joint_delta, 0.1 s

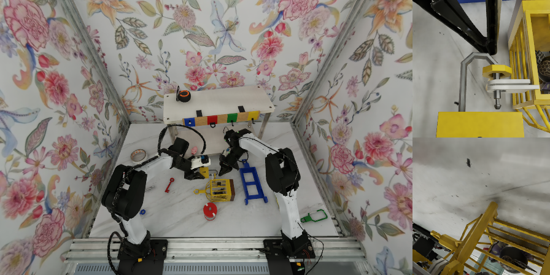R joints 26 128 104 -73 -38 29, 315 -33 74, -37 51 -77, -20 -86 -47, 0. L joints -22 103 65 -30 41 57, 317 58 88, 2 -71 -70, -100 -3 0, 54. Camera -110 31 878, 64 1 -77, 0 -100 -1

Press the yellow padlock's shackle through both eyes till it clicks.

R515508518511498522500 L486508507512494479459
